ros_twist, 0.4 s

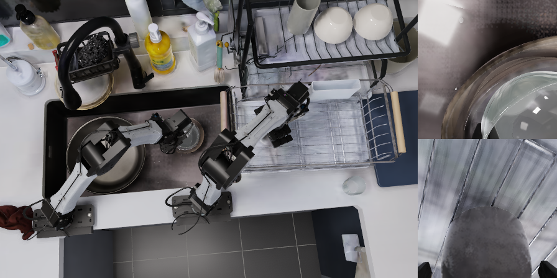R 214 -477 281, 0 0 -100, -94 -34 0, 94. L 262 -147 61, 7 -13 -99, 50 -86 14, 6. Camera -105 -261 1447, 26 -1 -97, -9 -100 -2

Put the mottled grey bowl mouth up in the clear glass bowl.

right_twist: {linear: {x: -0.001, y: 0.001, z: 0.000}, angular: {x: 0.00, y: 0.00, z: 0.00}}
right_gripper: {position: 0.094}
left_twist: {linear: {x: 0.000, y: 0.000, z: 0.001}, angular: {x: 0.00, y: 0.00, z: 0.00}}
left_gripper: {position: 0.000}
